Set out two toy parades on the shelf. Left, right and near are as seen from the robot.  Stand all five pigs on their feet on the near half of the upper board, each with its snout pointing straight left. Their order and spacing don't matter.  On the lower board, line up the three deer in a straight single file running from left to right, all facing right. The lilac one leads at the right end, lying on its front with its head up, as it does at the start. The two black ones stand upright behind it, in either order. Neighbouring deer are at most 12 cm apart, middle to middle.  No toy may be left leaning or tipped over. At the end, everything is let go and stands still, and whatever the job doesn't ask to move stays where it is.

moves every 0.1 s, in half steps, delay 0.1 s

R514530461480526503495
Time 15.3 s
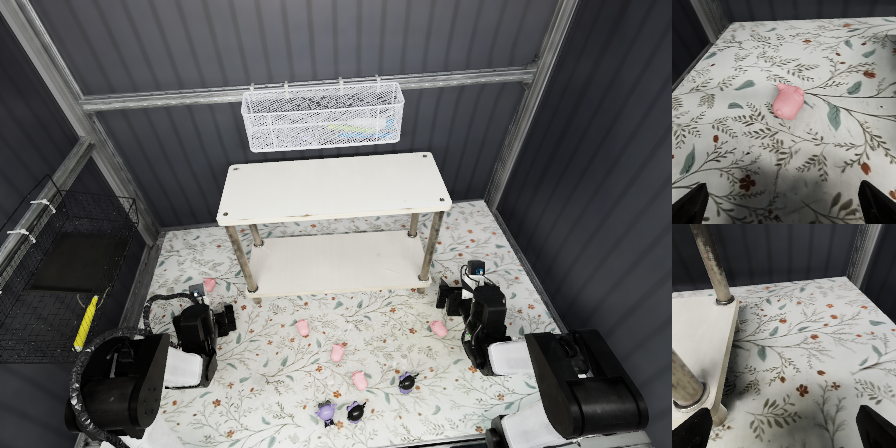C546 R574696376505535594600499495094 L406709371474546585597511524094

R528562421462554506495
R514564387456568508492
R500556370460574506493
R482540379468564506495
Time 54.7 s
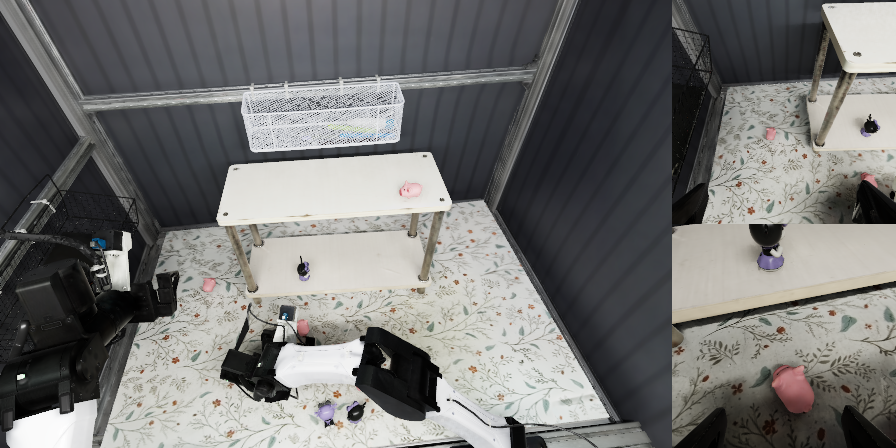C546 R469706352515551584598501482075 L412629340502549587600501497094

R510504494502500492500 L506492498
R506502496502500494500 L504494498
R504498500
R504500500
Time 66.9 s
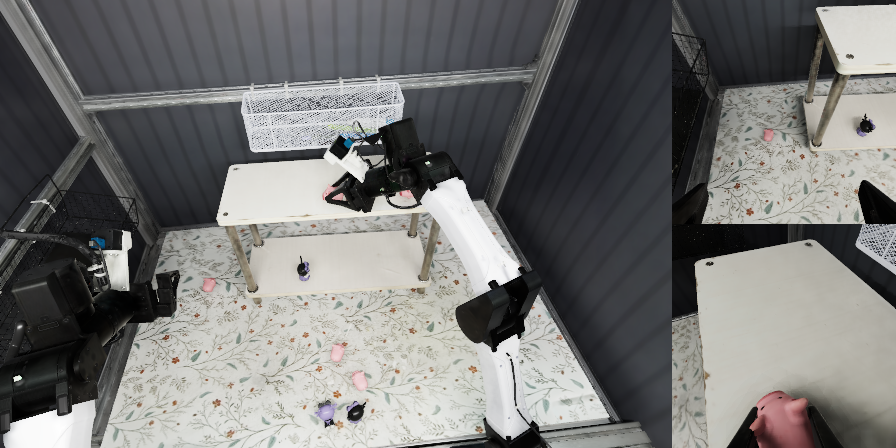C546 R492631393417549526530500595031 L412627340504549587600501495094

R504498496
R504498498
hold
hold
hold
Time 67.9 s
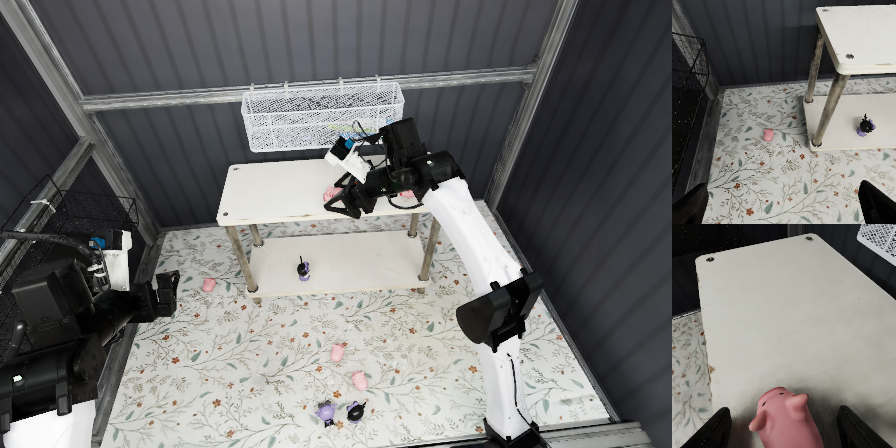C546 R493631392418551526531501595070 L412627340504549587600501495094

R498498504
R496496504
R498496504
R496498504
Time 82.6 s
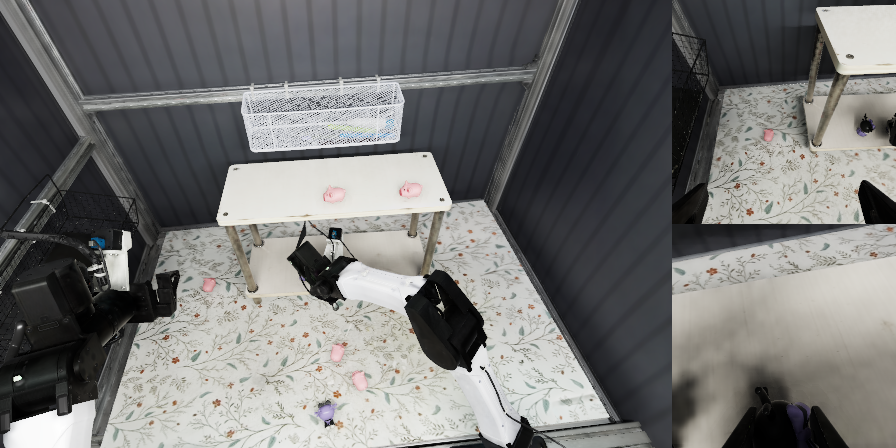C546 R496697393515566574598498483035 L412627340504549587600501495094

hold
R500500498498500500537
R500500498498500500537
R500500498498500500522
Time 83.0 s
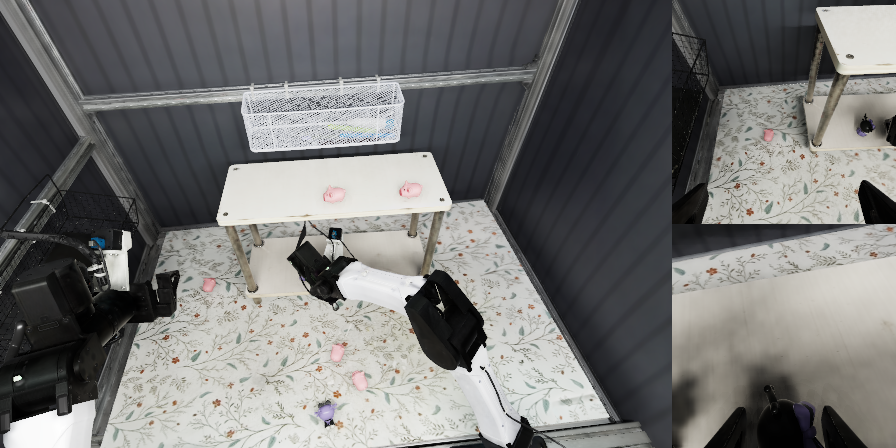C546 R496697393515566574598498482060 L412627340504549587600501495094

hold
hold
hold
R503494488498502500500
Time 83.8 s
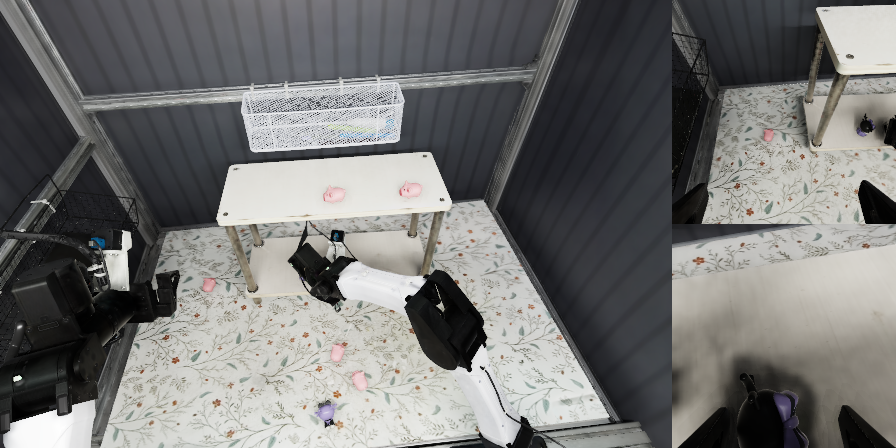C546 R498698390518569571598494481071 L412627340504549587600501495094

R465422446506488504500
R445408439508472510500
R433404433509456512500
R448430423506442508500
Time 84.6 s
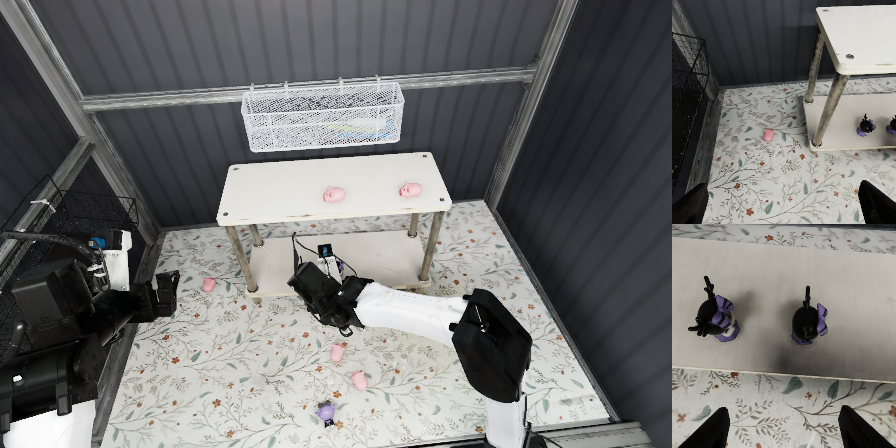C546 R491688369492570571598495516071 L412627340504549587600501495094

R462484420502418508500
R460480420503416512500
R460480418503416512500
R464484416503416512500
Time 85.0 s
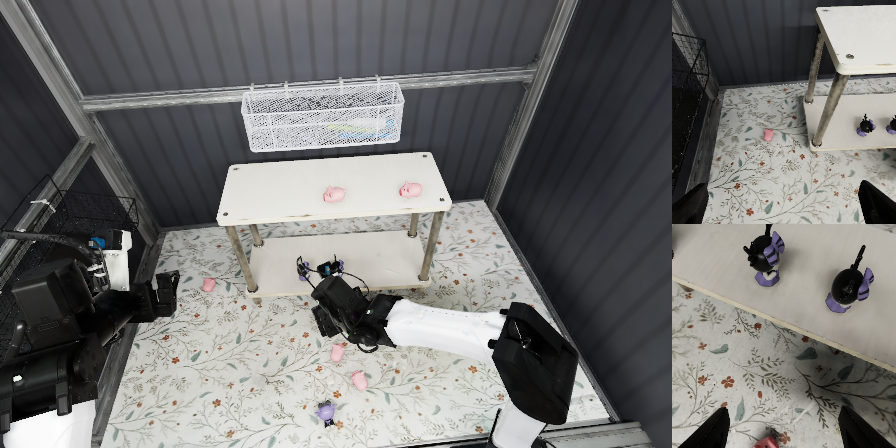C546 R492690358470574561587495549071 L412627340504549587600501495094

R464484414503416514500
R470488414505416514500
R474488415505416514500
R478488415505416516500
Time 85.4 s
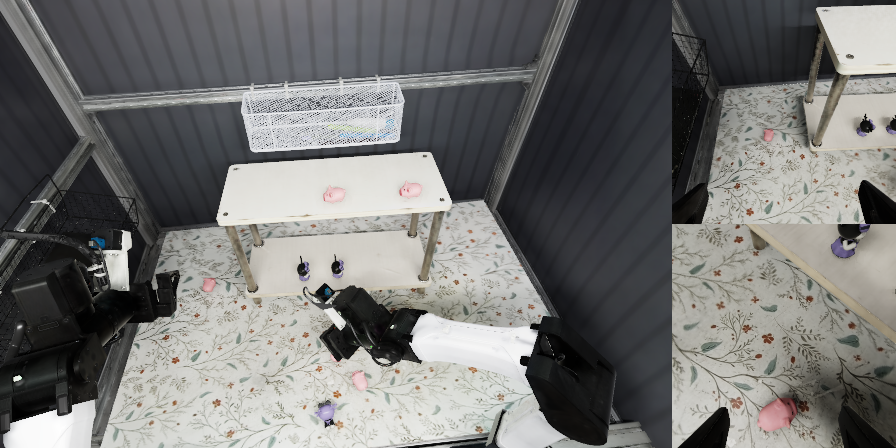C546 R491692345450575544564498577071 L412627340504549587600501495094

R480488413505416516500
R482490411507416518500
R484492409507416518500
R484490409507416520500
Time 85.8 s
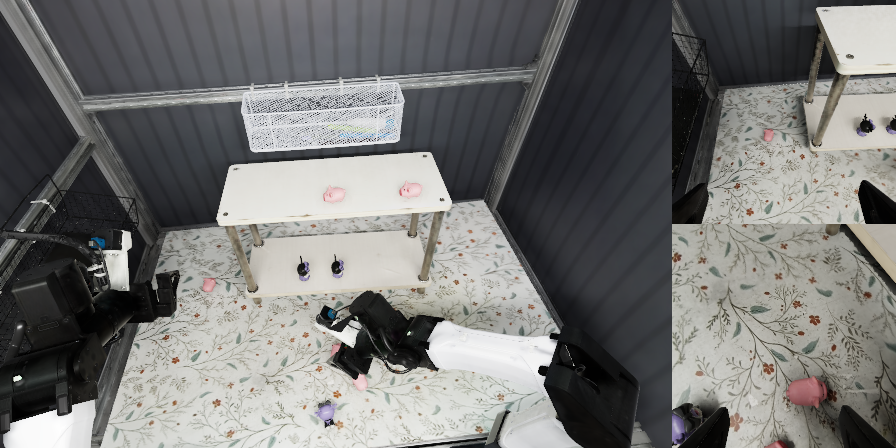C546 R491695334437574523534500594071 L412627340504549587600501495094

R484486411509416522500
R486488413509418522500
R490492413507420522500
R496506418503430516500
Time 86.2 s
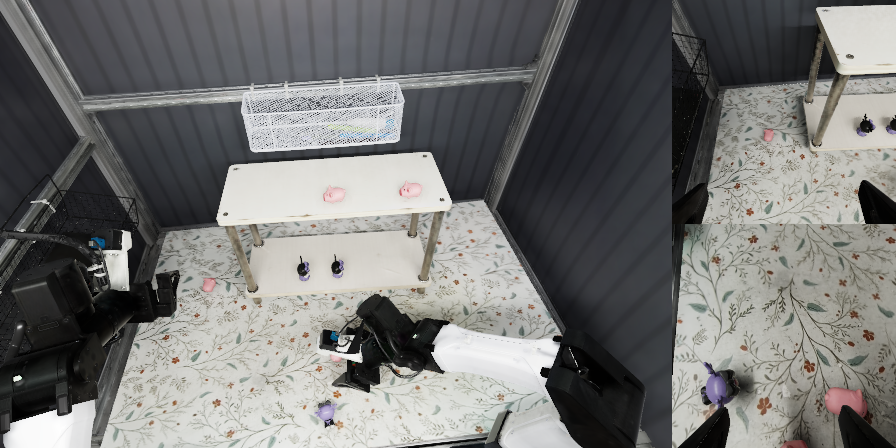C546 R490696324429571502501498600071 L412627340504549587600501495094

R502522422497438512500
R505530432494450506500
R505532440492458504500
R504520452492470506500
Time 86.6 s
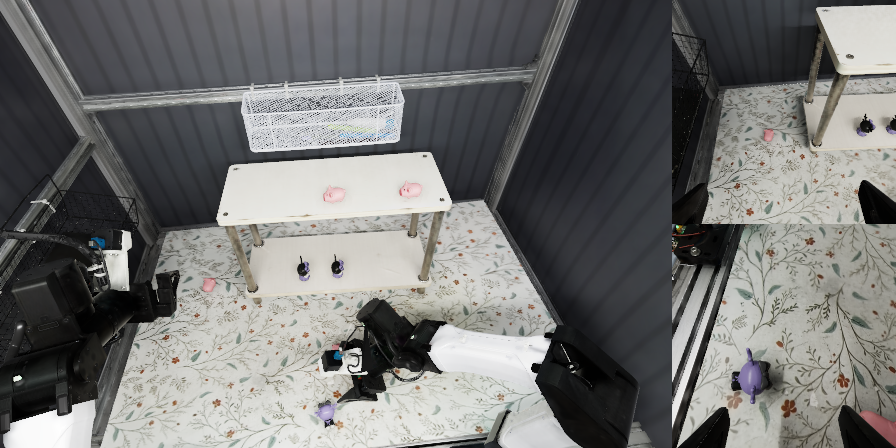C546 R490699316429569485477497597071 L412627340504549587600501495094

R502514458492476506500
R502508464492482506500
R499504470492484506500
R499502472492486506500
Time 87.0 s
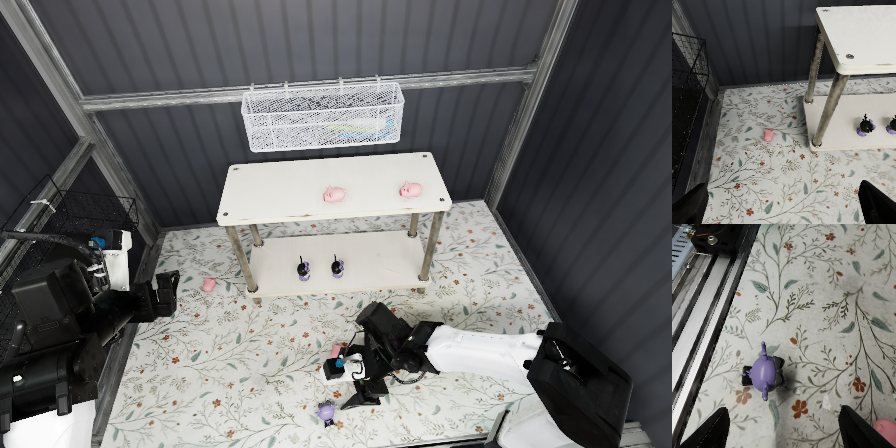C546 R490701314430569481471497596071 L412627340504549587600501495094

R499502472490488504500
R499504472490488504500
R499504474490488504500
R499502478492490504500
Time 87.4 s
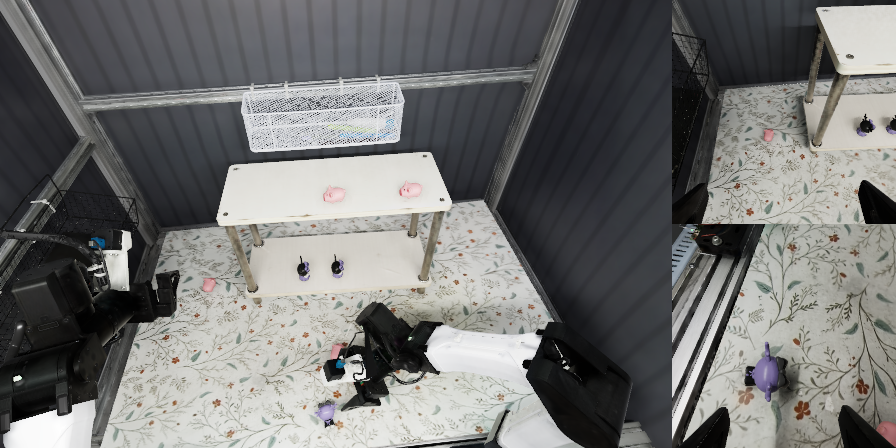C546 R490701313430569479469498595071 L412627340504549587600501495094

R499500484494494504500
R500498490
R498498494
hold
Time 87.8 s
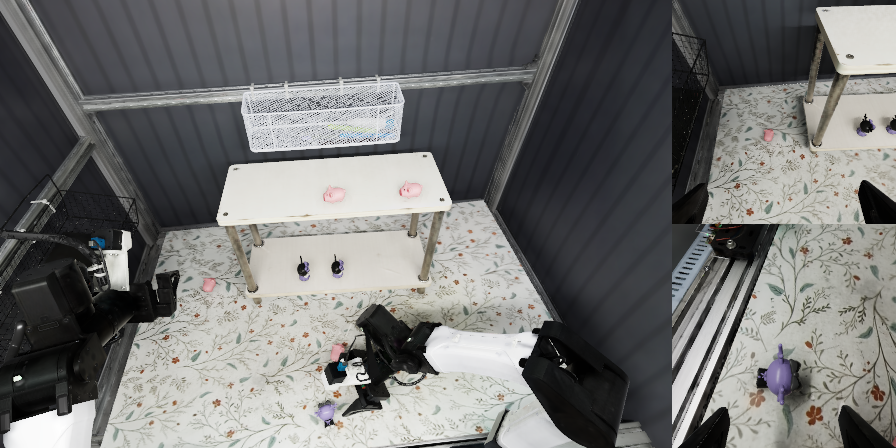C546 R491702311430567474466501594071 L412627340504549587600501495094

hold
R498498502
R498498504
R498498504
R498498504
R498498504
hold
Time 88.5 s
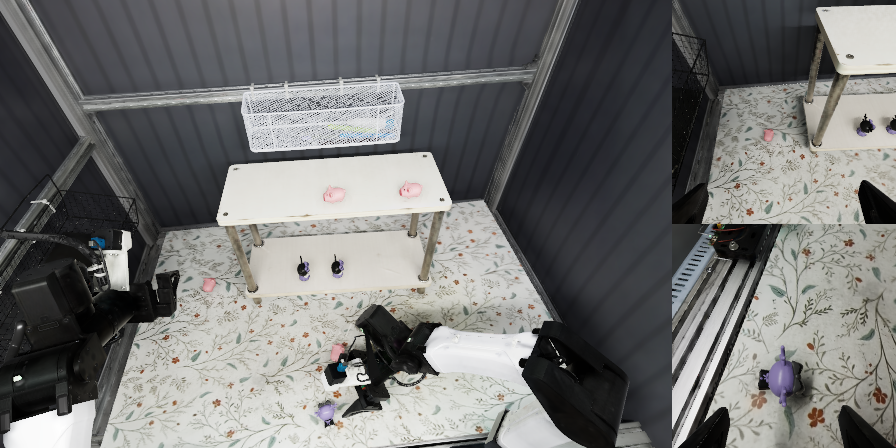C546 R490701310430567474465500594071 L412627340504549587600501495094

R480504509506504504500
R459510514510508510500
R454528508506508506500
R460546502502508502500
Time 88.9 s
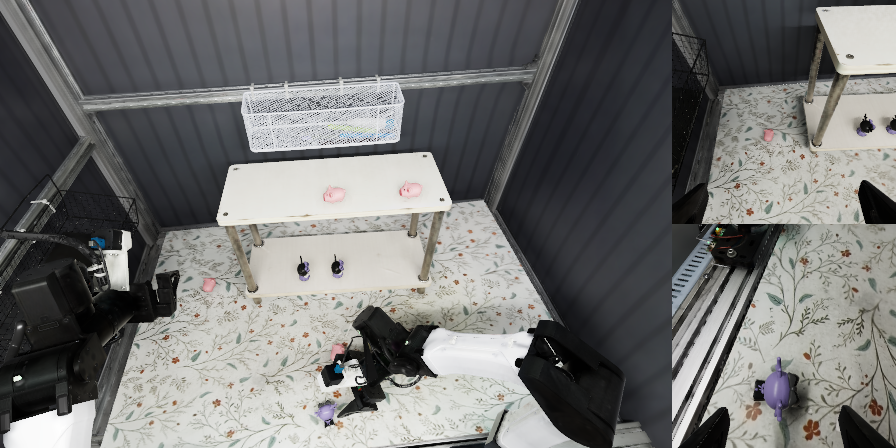C546 R487702310428565475465497594071 L412627340504549587600501495094

R468548500500506498500
R474546497500506496500
R480536499502506496500
R486530501502506496500
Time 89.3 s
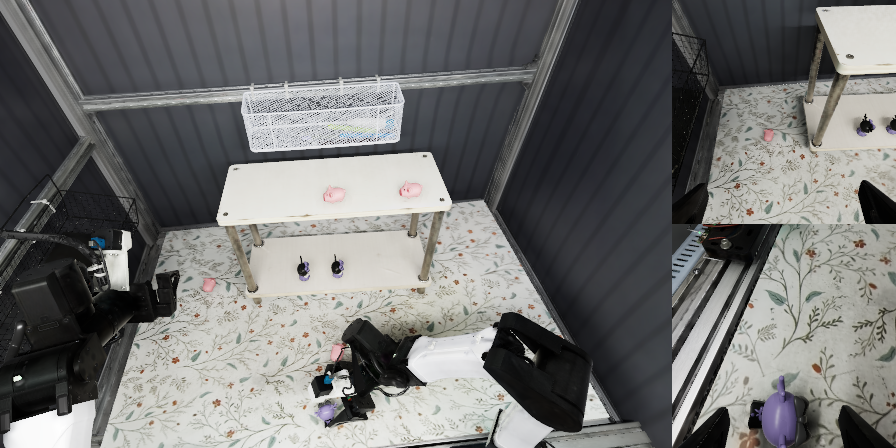C546 R483709308429565473464499593071 L412627340504549587600501495094

R492522506502506496500
R494518508502506496500
R498512508502506496495
R500510508502504496495
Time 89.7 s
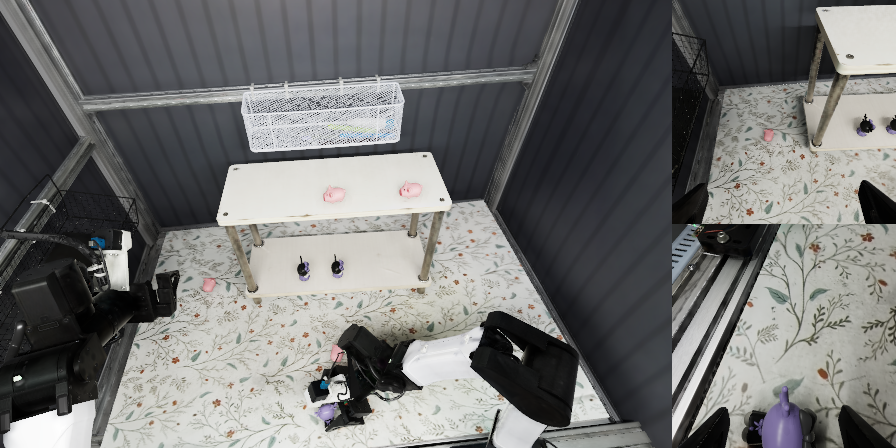C546 R481712307429565473464500593071 L412627340504549587600501495094

R500508508502504496492
R500510508500504496492
R500508508500504496492
R500506508500504496492
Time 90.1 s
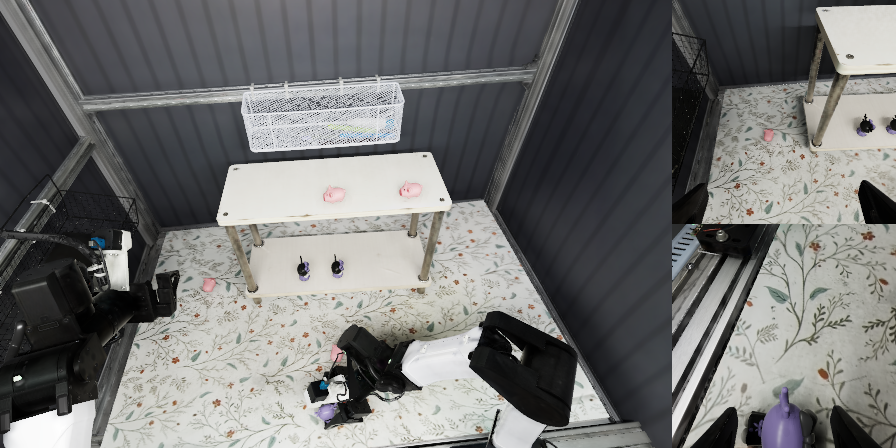C546 R481713307430566473464500593060 L412627340504549587600501496094

R498502508502504498492
R498500506502504500492
R498498504500502500492
R498496502500500502492
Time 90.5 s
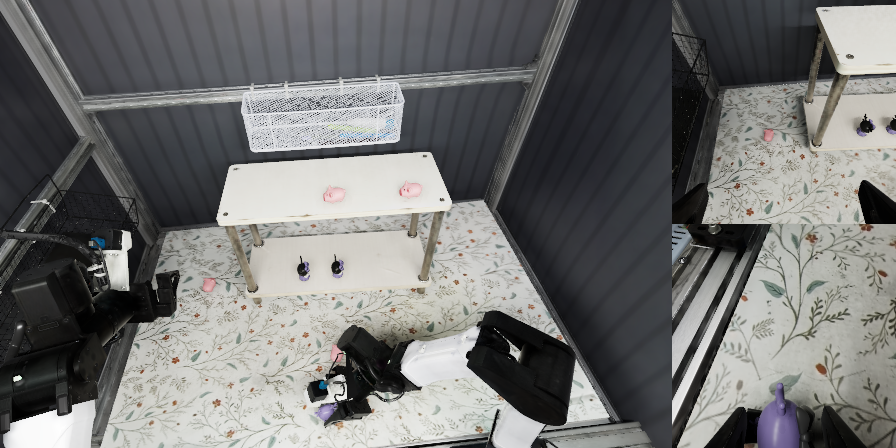C546 R481713307430567475466500594048 L412627340504549587600501496094

R498498500500500502492
R498498500500500502492
R498498500500500502492
R500498500500500500492
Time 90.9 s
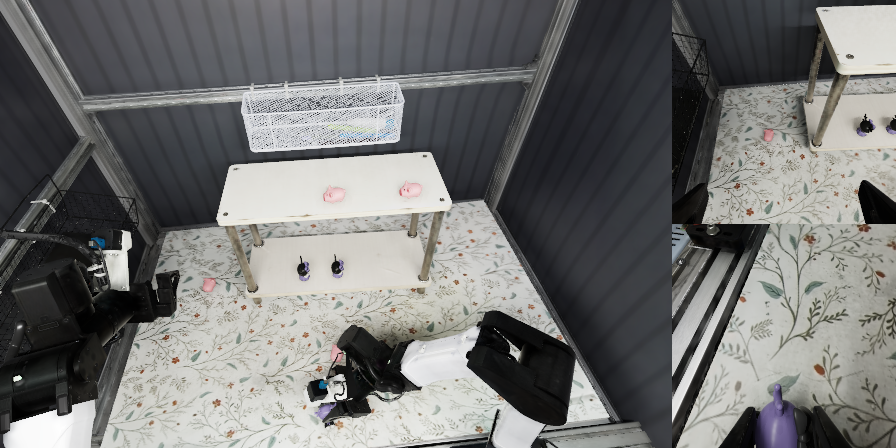C546 R481713308430567475467500594036 L412627340504549587600501496094

R500498500500500500492
R500498500500500500495
R500498500500500500495
R508492494496500494506
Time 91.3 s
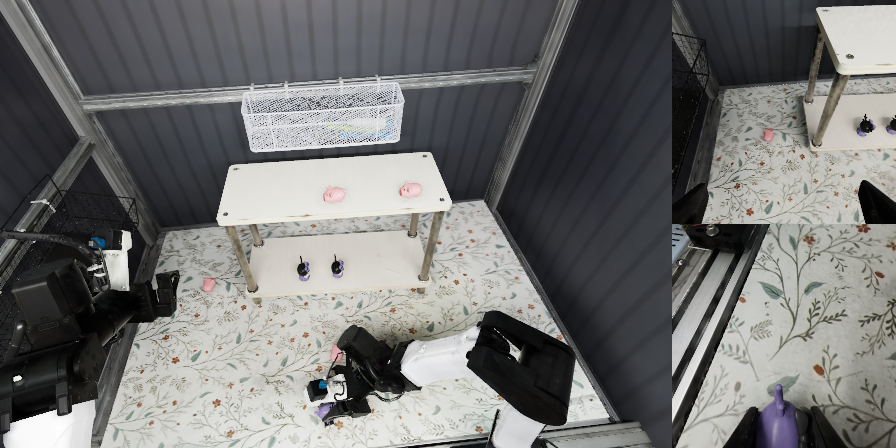C546 R481713308430567475467500594034 L412627340504549587600501496094

R517484489492500490500
R514464491494500492500
R508444494498500496500
R496432502502498504500
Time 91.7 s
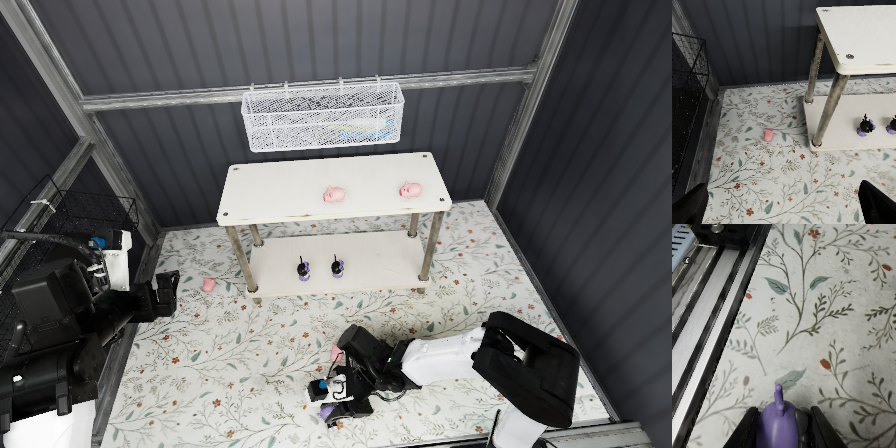C546 R483712307432569474467503594034 L412627340504549587600501496094

R490434506504498506500
R494452504
R498464500502498502500
R500470498
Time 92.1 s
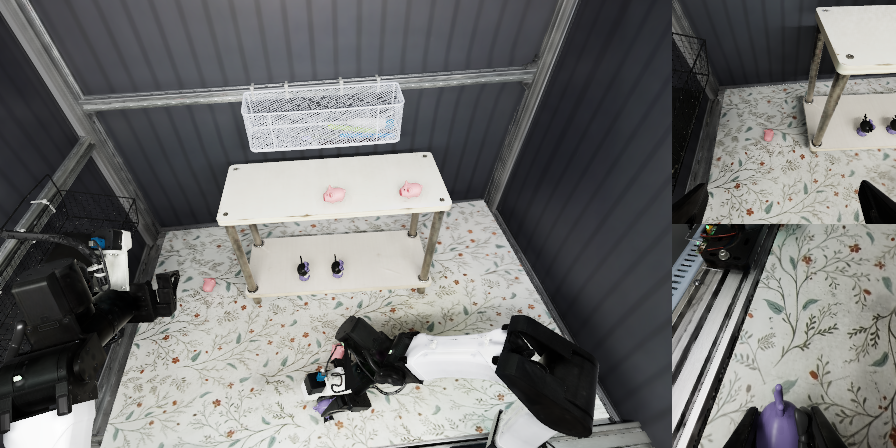C546 R481705308431568474467502594034 L412627340504549587600501496094

R498472500
R496472502504500506500
R496474502504500506500
R496476502504500506500
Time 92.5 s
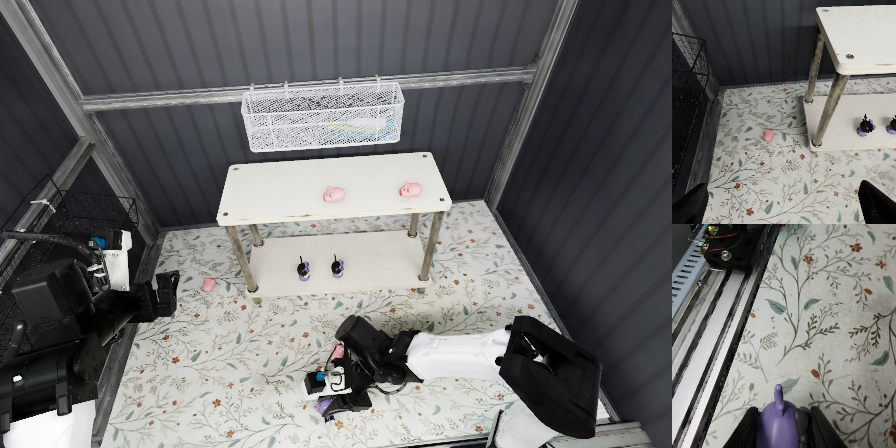C546 R482704307432568474467502594034 L412627340504549587600501496094

R496478502504500506500
R496480502
R496482502
R498488502
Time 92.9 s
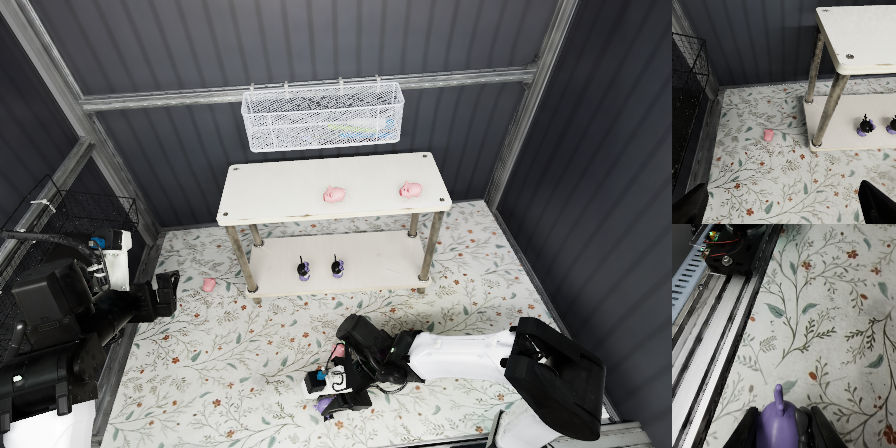C546 R481702308430567475467501594034 L412627340504549587600501496094

R498494500
hold
hold
R503492522502516500500
R508486542502534500500
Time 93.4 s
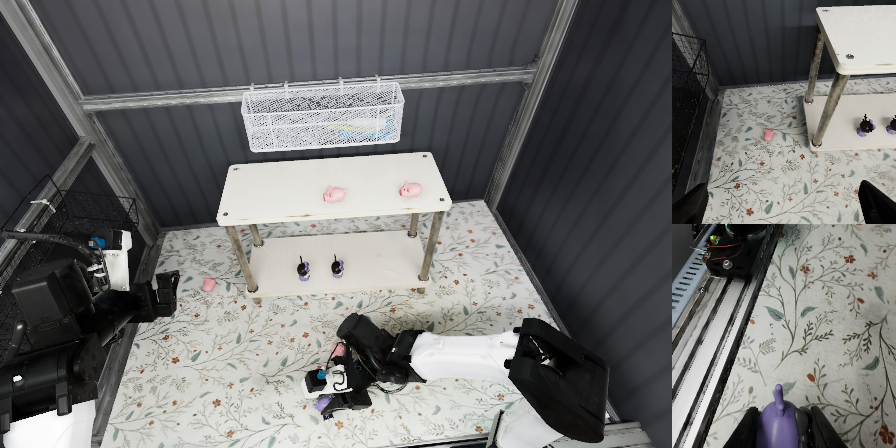C546 R481701308430567476467500594034 L412627340504549587600501496094

R519480561504548500500
R529484569504556502500
R538494576502560500500
R540498576500562500500
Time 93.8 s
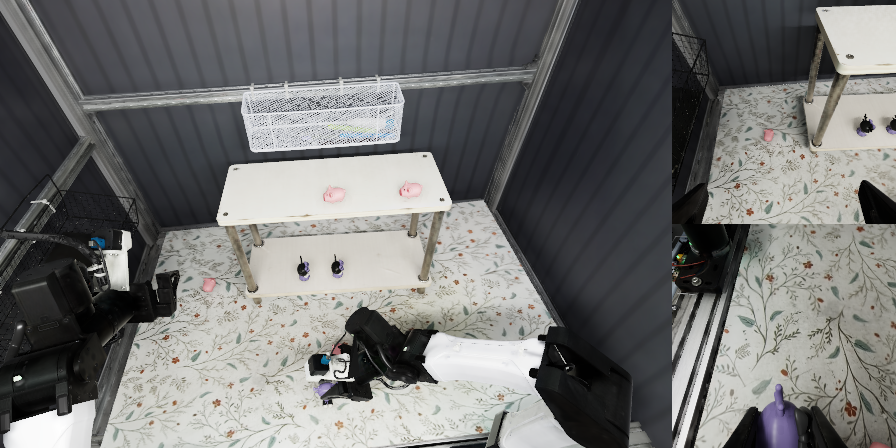C546 R483695315425565492486497599034 L412627340504549587600501496094

R538496578502562500500
R538492576504562502500
R540492576504562502500
R542492578504564504500
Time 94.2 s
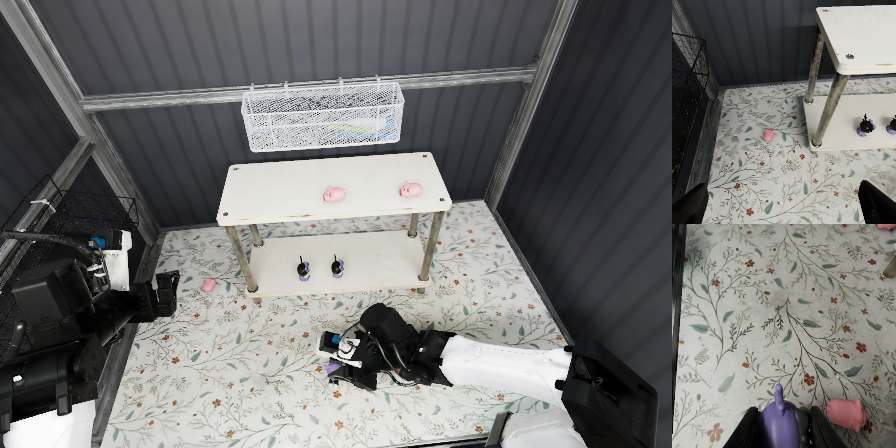C546 R489692325425565514514496599034 L412627340504549587600501496094

R544492578504564504500
R546492578506564504500
R546488580506564506500
R546484582508566506500
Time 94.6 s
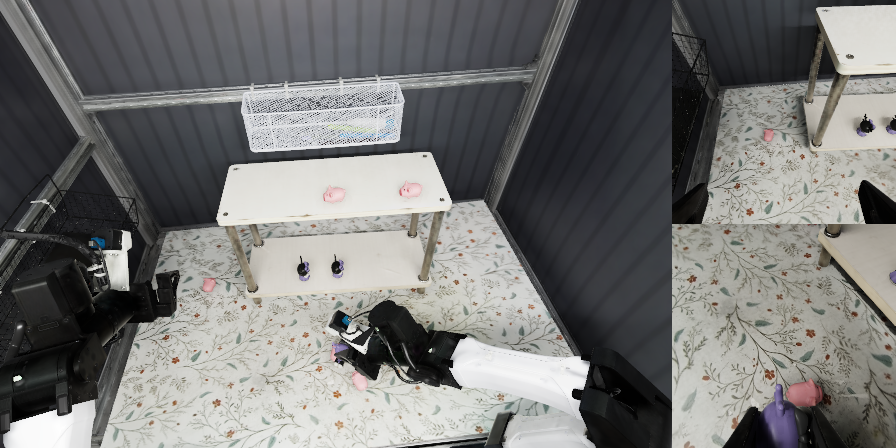C546 R494689334431563535541495591034 L412627340504549587600501496094

R546482584508566508500
R546478586510566508500
R548472586510566510500
R546466586512566511500
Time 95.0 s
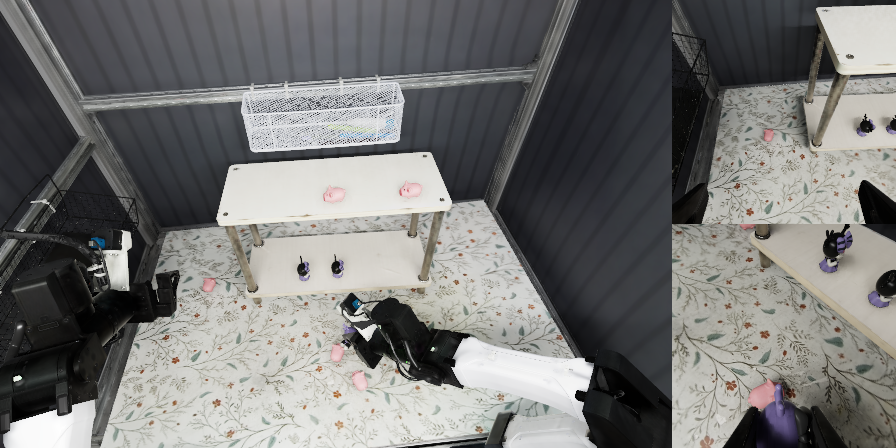C546 R501688343442562554565495576034 L412627340504549587600501496094

R544460586513566513500
R542460584513566513500
R542474584508564510500
R538484584504560508500
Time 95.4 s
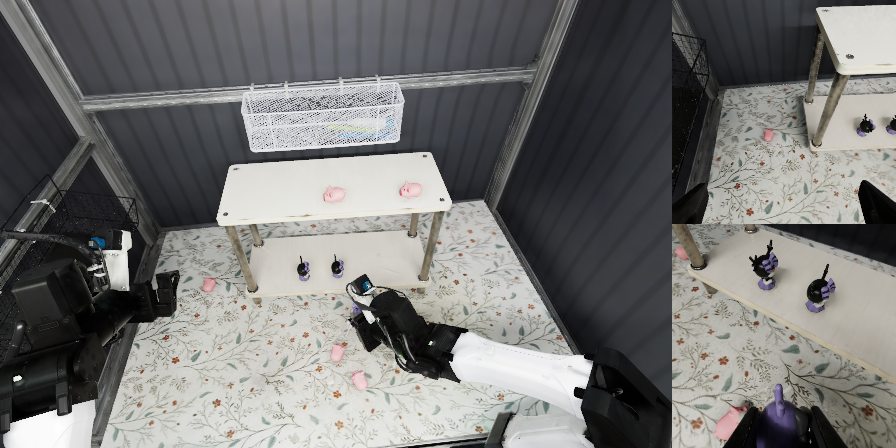C546 R506683353457557570584496555034 L412627340504549587600501496094

R534498594498554504500
R531512598494546500500
R529518596492540498500
R530524594492534498500
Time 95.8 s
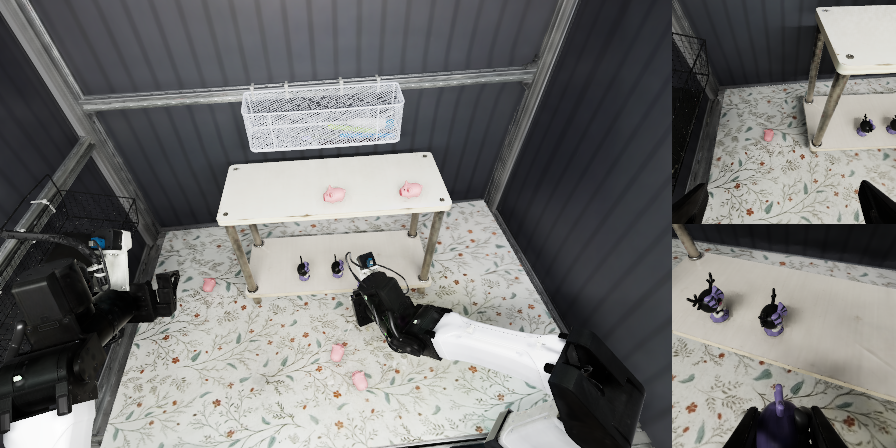C546 R510681366473557577594499534034 L412627340504549587600501496094

R528526591492530498500
R528530593492528498500
R522526573494522496500
R523530569494520496500
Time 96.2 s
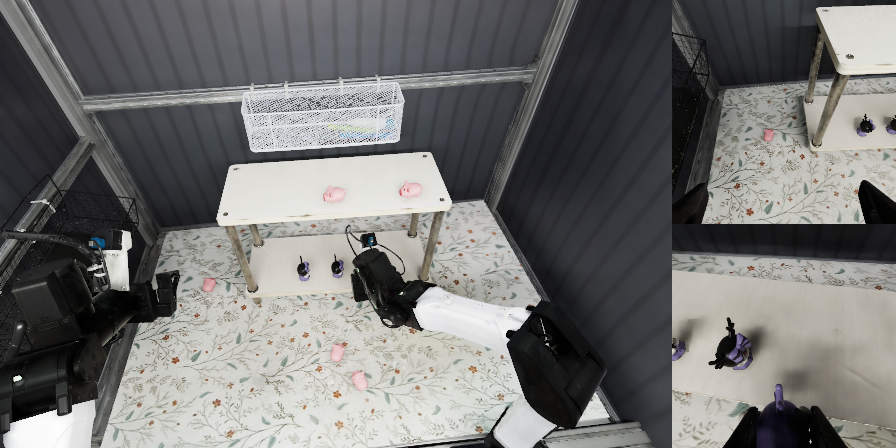C546 R513684380483561577598501520034 L412627340504549587600501496094

R523534565494518498500
R525536567496518498500
R525538559496516498500
R518530543496512498500
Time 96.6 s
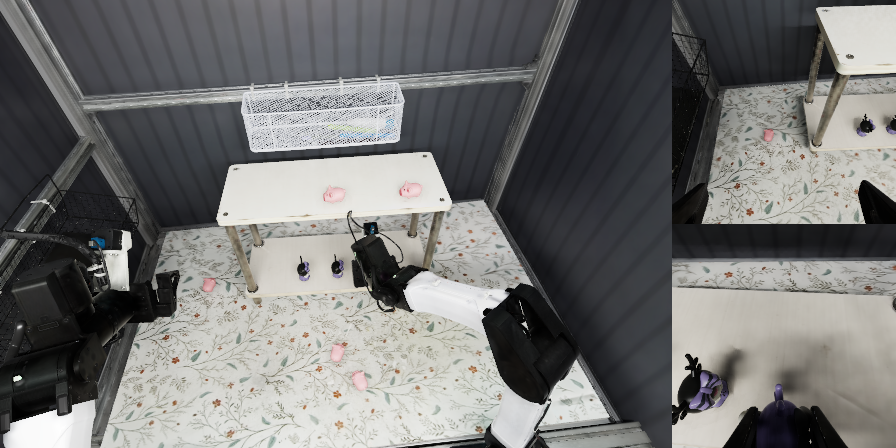C546 R516687389490563577599501512034 L412627340504549587600501496094

R513530529496508498500
R511532519496506496500
R513538513496506496500
R513540513496506496500
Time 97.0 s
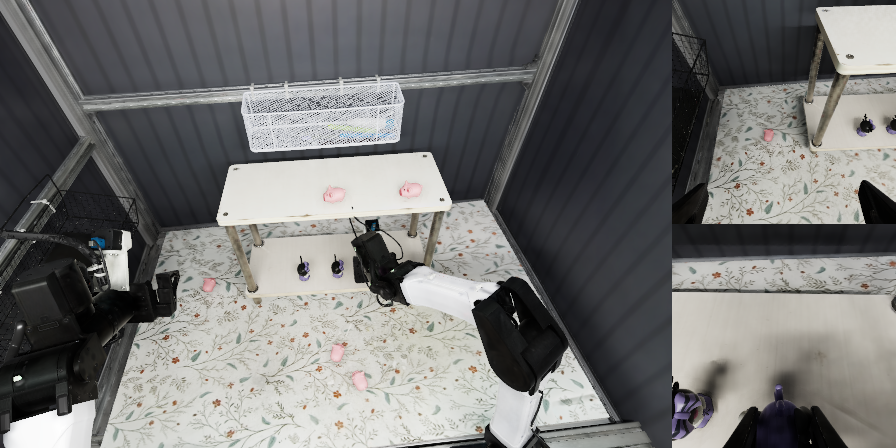C546 R517690392492565576600501510034 L412627340504549587600501496094

R515538513496506496500
R515538513496504496500
R515538513496504496500
R513536513496504496500
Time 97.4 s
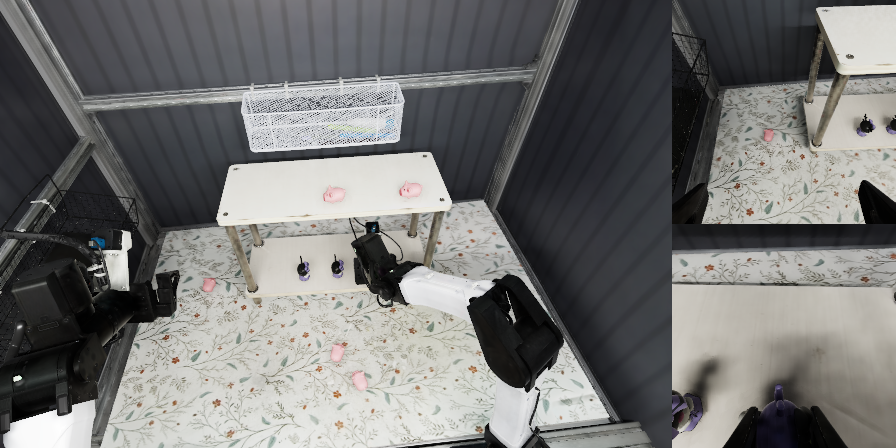C546 R518693393493566575600500509034 L412627340504549587600501496094

R512532511498504496500
R510528510
R510522510
R510522510
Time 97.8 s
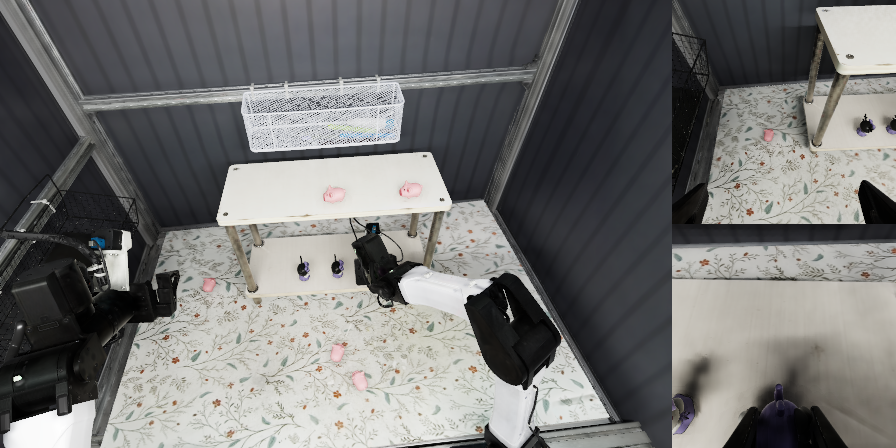C546 R518694393494567574600499509034 L412627340504549587600501496094

R510522510
R510522510
R510520508
R508512504
R504504502
